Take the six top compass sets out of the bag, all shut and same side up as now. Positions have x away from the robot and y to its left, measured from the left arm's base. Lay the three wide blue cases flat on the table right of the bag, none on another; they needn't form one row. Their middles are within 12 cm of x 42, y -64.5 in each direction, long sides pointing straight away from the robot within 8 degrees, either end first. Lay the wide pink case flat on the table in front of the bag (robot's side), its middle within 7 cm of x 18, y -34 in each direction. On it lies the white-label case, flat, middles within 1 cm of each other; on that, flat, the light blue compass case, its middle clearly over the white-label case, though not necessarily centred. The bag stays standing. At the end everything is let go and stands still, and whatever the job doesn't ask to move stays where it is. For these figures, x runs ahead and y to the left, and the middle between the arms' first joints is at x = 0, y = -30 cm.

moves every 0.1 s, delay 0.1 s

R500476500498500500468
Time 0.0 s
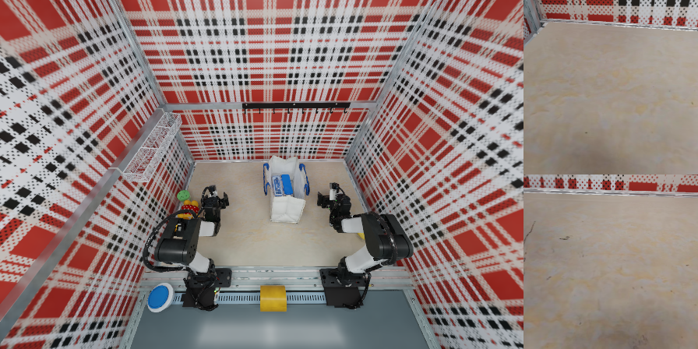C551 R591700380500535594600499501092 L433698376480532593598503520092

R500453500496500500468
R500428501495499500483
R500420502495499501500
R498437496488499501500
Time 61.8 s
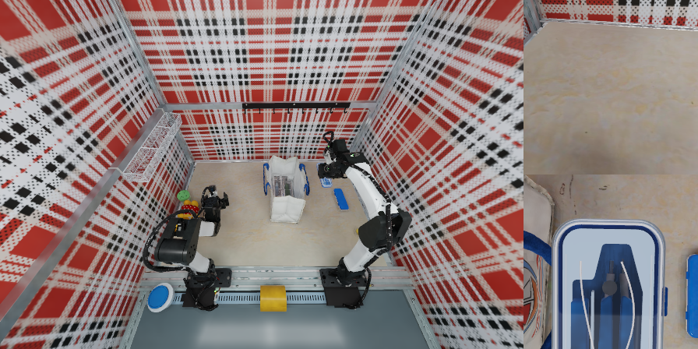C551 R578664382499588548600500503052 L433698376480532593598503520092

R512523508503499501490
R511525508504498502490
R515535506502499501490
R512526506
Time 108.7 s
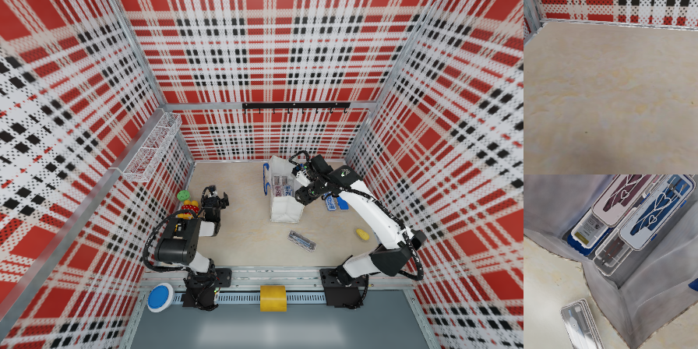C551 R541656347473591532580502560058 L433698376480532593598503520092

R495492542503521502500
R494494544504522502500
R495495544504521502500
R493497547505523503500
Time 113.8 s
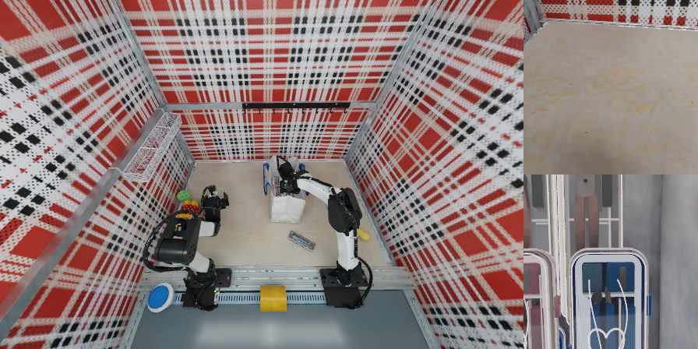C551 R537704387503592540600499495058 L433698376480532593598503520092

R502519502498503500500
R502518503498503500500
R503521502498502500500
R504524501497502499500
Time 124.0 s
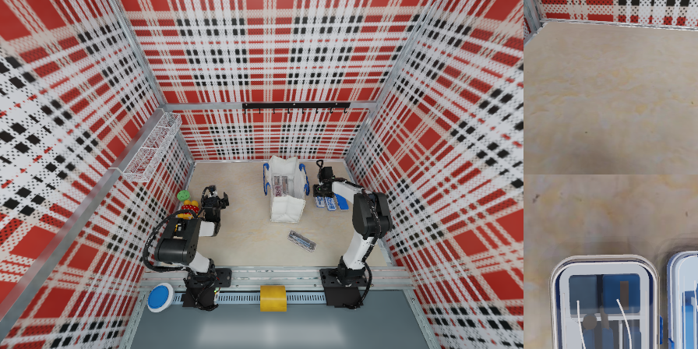C551 R584713387504591541600498496052 L433698376480532593598503520092

R500526498497498502490
R500525497497498502490
R500526496496498502490
R500527495496498502490
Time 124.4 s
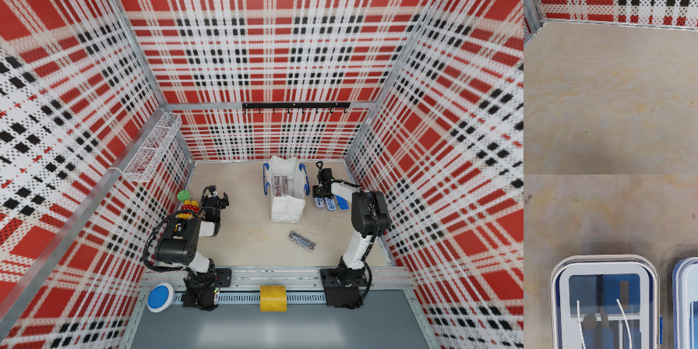C551 R584716388503591542600498496052 L433698376480532593598503520092

R500526495496498501490
R500523495496498501490
R500519495496498501490
R500517495496498502490
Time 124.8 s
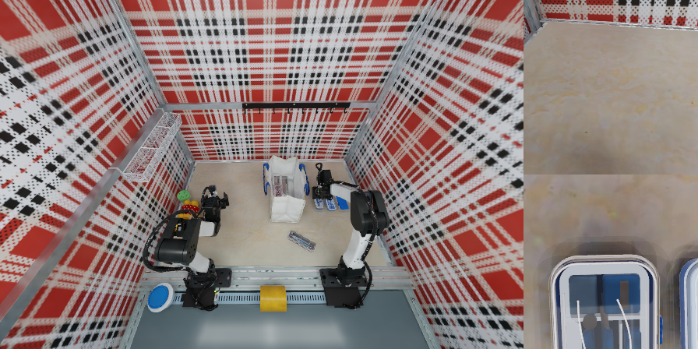C551 R584718388503591542600498496052 L433698376480532593598503520092

R499517494496498502490
R499517494495498502490
R500516494496498501490
R500510495497498501490
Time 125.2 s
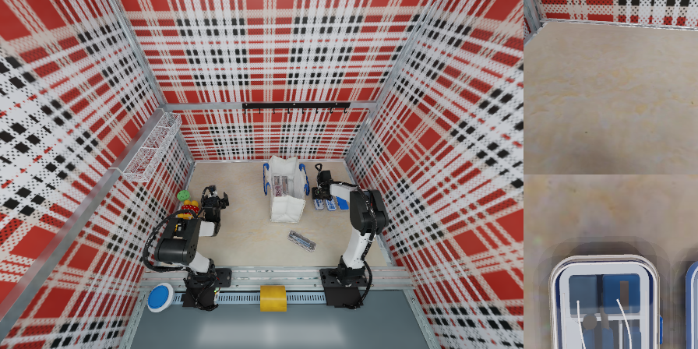C551 R584721388503592540600498497052 L433698376480532593598503520092

R500504497
R501504497
R501504497
R501504497
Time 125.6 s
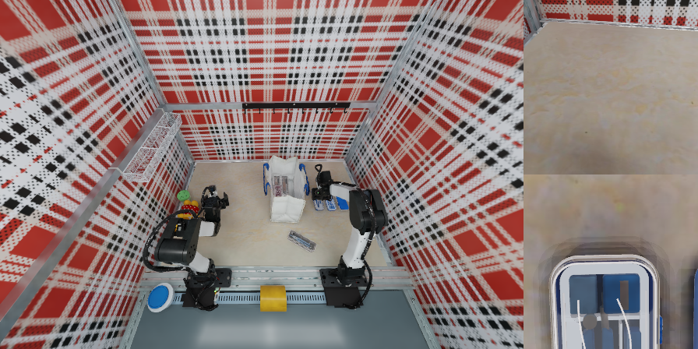C551 R584722387501592539600499499052 L433698376480532593598503520092

R501503497
R501503497
R501504497
R501504497
R501504497
R501503497
R501504497498501500514
R501503497498501500514
R501503497498501500510
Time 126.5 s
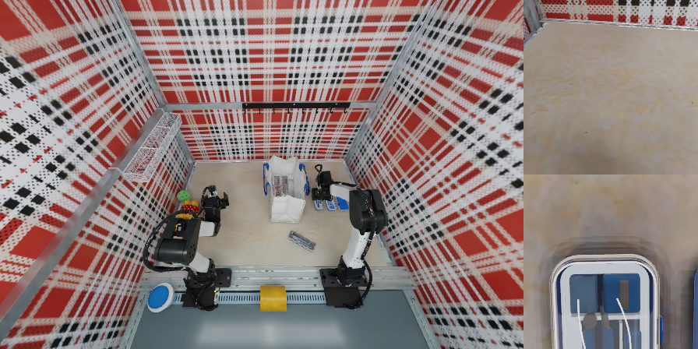C551 R584722387501592539600499499059 L433698376480532593598503520092

hold
R499497500
R499497500
R499486498
R499476495
R498456490
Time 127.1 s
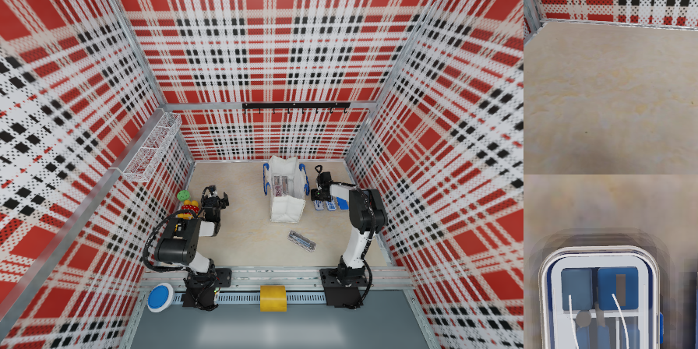C551 R584723386501593537600499499064 L433698376480532593598503520092

R498436489
R495418496506500501500
R493412500507499501500
R490416499505498502500
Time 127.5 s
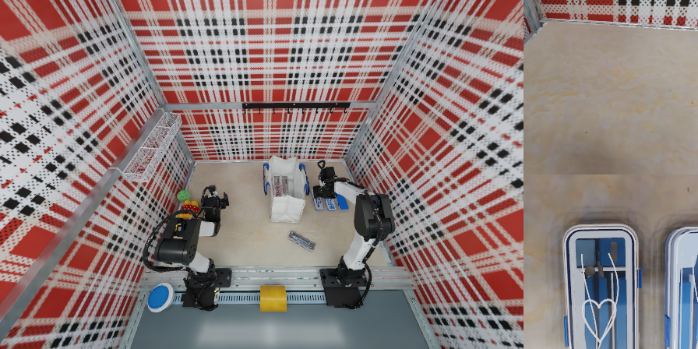C551 R584708384501593538600499498064 L433698376480532593598503520092

R488422495502498502500
R486425492501498502500
R486424490501498502500
R483422489502497503500
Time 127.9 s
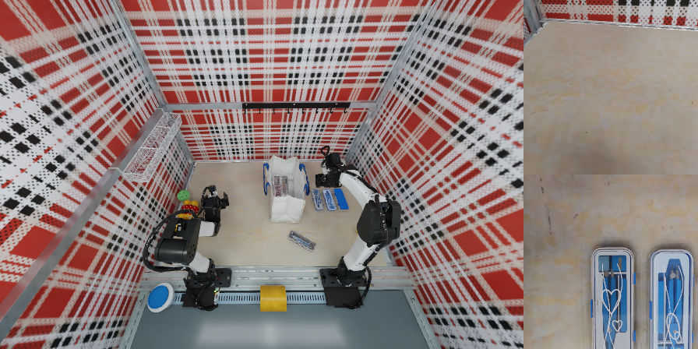C551 R582685386499591542600501500064 L433698376480532593598503520092

R480423489502497503500
R470430488502497504500
R461442489500496504500
R455467489497496505500
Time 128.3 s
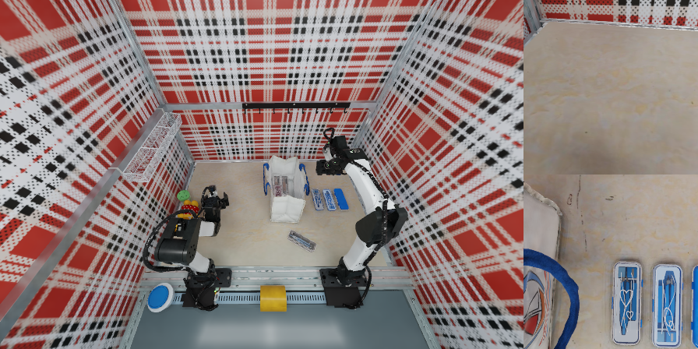C551 R574658386495587549600503505064 L433698376480532593598503520092

R455483490496496505500
R457492491496496505500
R457493494499497505500
R455493498501497506500
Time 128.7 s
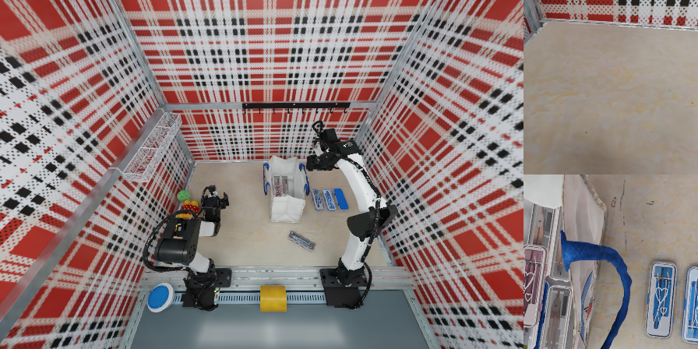C551 R560652385488587547599508511064 L433698376480532593598503520092

R453495498502497506500
R467495501502498505500
R468500503503498505500
R465503504504498506500
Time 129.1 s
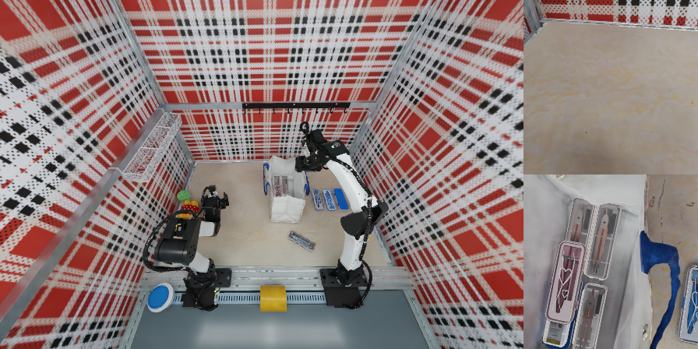C551 R547652383482587545598511516064 L433698376480532593598503520092

R457506506505497507500
R465504505504497506500
R470511507502498505500
R476521508500499503500
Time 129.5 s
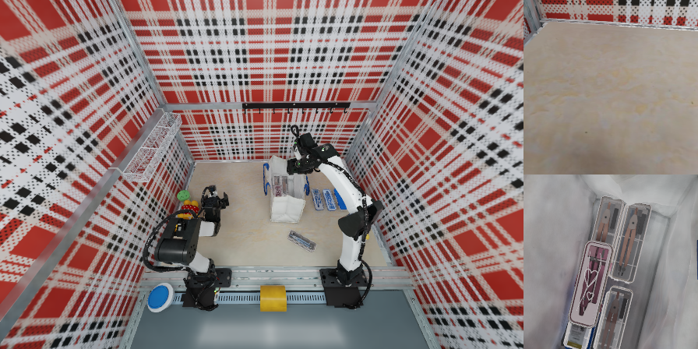C551 R537655382477587544597515521064 L433698376480532593598503520092

R475532507498499501500
R478540507498498501500
R480540506498498501500
R485540507499498502500
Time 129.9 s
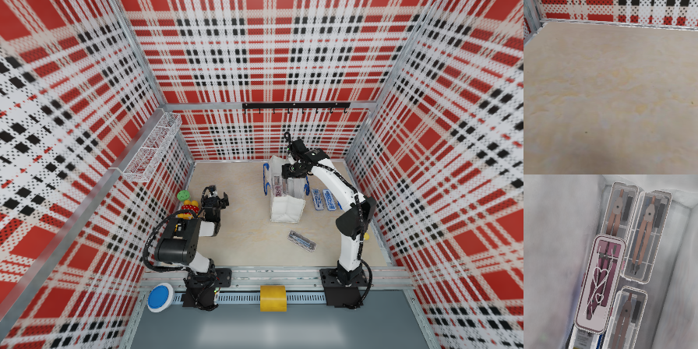C551 R532667382478590539597515521064 L433698376480532593598503520092

R488521509502499503500
R488523508504499503500
R489526508505499504500
R490535505505499503500
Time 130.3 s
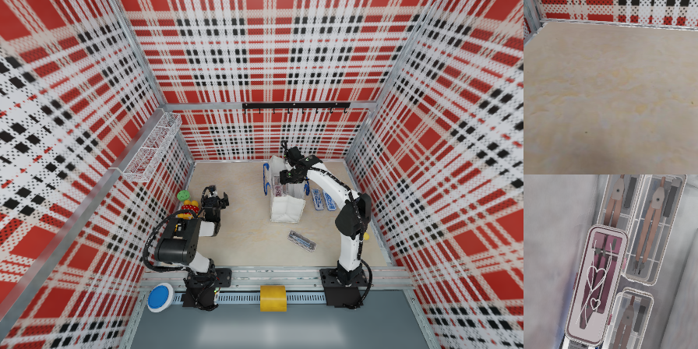C551 R531680382479591535597515521064 L433698376480532593598503520092

R490517506506499504500
R488510510509500505500
R488508512510500506500
R490516508508500505500
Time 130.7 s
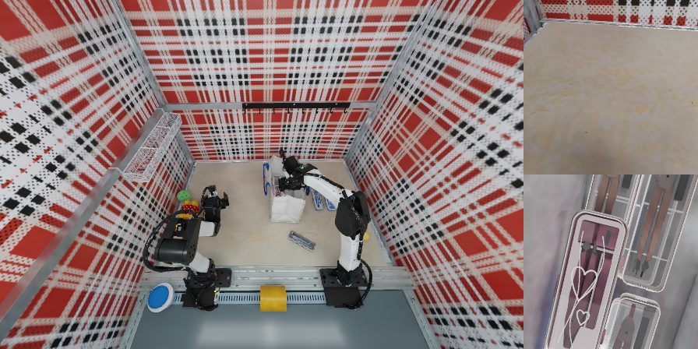C551 R531693382479592533597514521064 L433698376480532593598503520092

R491513507507500504500
R490499510508500505500
R487497511508500504500
R487499509506500504500
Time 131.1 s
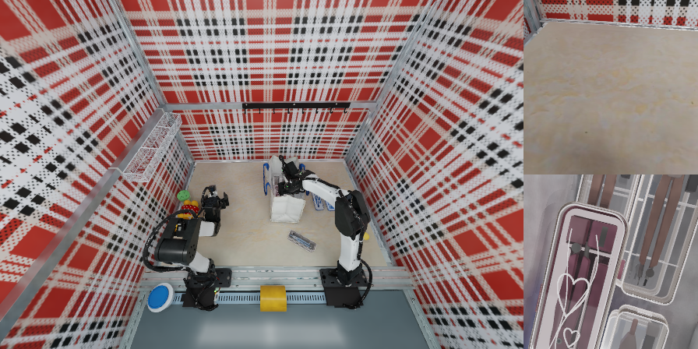C551 R530700382478591534596515522064 L433698376480532593598503520092

R487503507505500503500
R489506506503500502500
R490508505503500502500
R490509505
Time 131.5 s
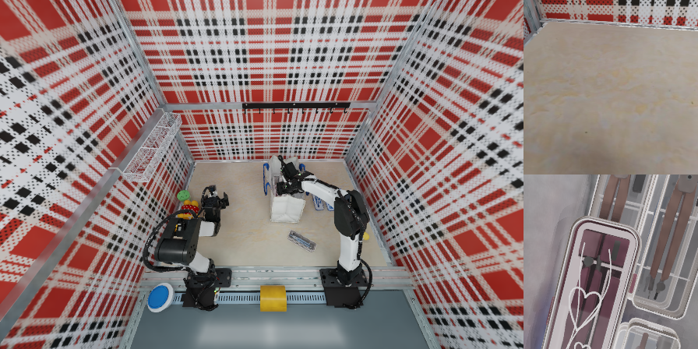C551 R528701383476590537596516522064 L433698376480532593598503520092

R490508504
R490508505
R491506504
R493503504
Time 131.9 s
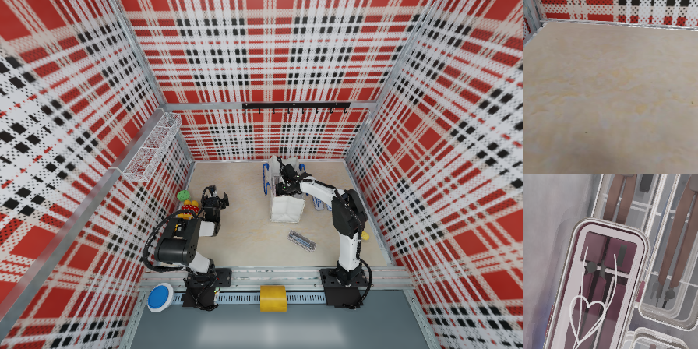C551 R527704384476590537596517523064 L433698376480532593598503520092

R494501503
R494500503
R495500502
R495500502
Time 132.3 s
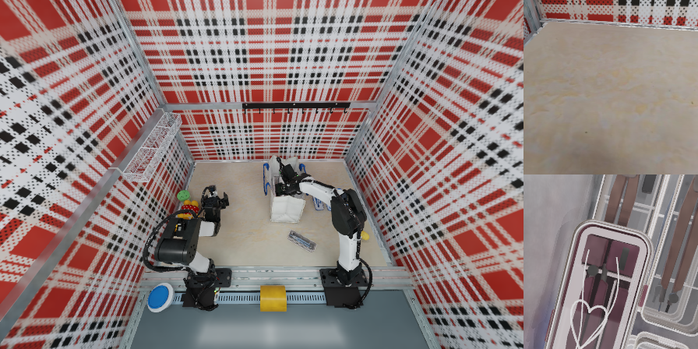C551 R526704384475589537596517523064 L433698376480532593598503520092

R496500502
R497500502
hold
hold
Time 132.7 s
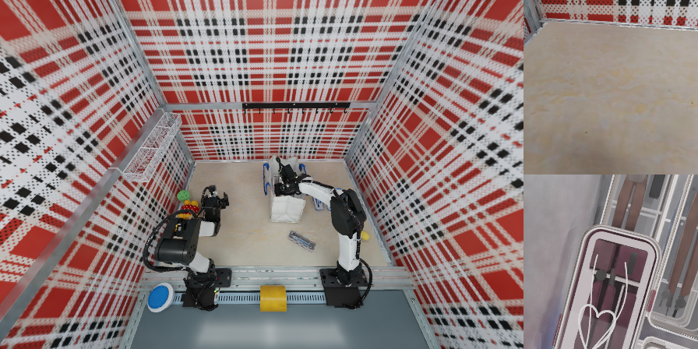C551 R525704384474589539596518523064 L433698376480532593598503520092

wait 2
R497506500
R494511499
R494517500
R496519501
